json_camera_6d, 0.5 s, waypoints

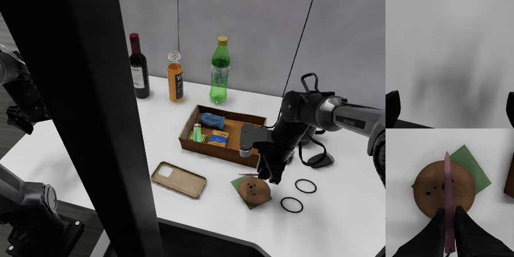R 172 108 687, -17 69 71, 20 -68 70, 8. L -378 3 740, -3 59 81, 100 7 -1, 99. Camera 653, 0 -71 -70
{"right": {"position": [0.172, 0.108, 0.687], "rotation": [-0.966, -0.258, 0.021, 0.198, -0.681, 0.705], "gripper": 0.008}, "left": {"position": [-0.378, 0.003, 0.740], "rotation": [0.065, -0.805, 0.589, 0.997, 0.071, -0.012], "gripper": 0.099}}

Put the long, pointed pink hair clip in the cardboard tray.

{"right": {"position": [0.175, -0.001, 0.782], "rotation": [-0.670, -0.622, 0.404, 0.735, -0.481, 0.478], "gripper": 0.000}, "left": {"position": [-0.378, 0.003, 0.740], "rotation": [0.065, -0.805, 0.589, 0.997, 0.072, -0.012], "gripper": 0.099}}
